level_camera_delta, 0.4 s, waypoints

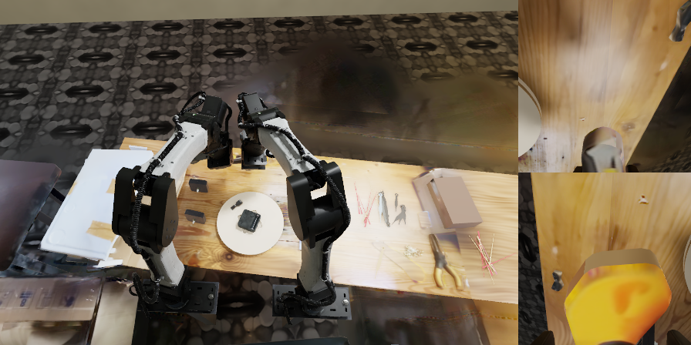R -22 750 502, -21 95 22, 6 24 -97, 65. L -84 750 498, 23 94 25, -8 -24 97, 24. Camera 881, 1 86 52, 100 -1 0

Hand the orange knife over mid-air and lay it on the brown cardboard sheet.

R544457475491469486499 L433508485492544508476
